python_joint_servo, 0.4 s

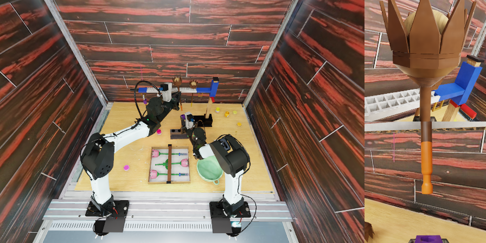R joints 29 112 46 74 4 -2, 455 -66 196, 90 42 13, 42 -91 3, 20. L joints -35 110 85 32 -1 -15, 492 -38 348, 82 -55 12, -57 -78 26, 7. Camera -112 -47 859, 63 -2 -78, 0 -100 2
right.servo_j([0.499, 1.954, 0.802, 1.292, 0.064, -0.033])
right.gripper.move(0.020)
left.servo_j([-0.616, 1.926, 1.487, 0.567, -0.025, -0.264])
left.gripper.move(0.007)

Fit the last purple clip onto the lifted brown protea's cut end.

right.servo_j([0.508, 1.938, 0.807, 1.320, 0.069, -0.041])
right.gripper.move(0.000)
left.gripper.move(0.000)
